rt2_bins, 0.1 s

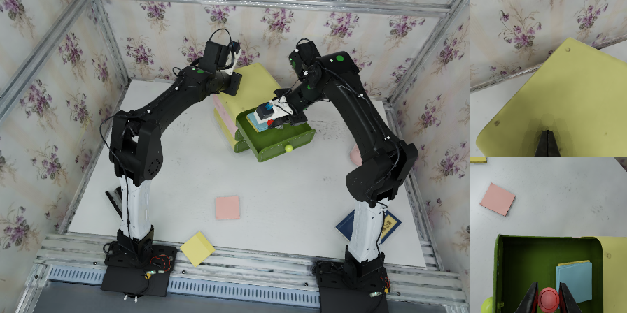R 335 -35 270, 0 55 -83, 80 49 33, 19. L 530 89 239, 74 -30 -61, -37 -93 -1, 0. Camera -196 28 875, 56 3 -83, 9 -100 2

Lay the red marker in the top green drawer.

0 128 133 119 127 134 129 216 128 128 128 128 128 128 254
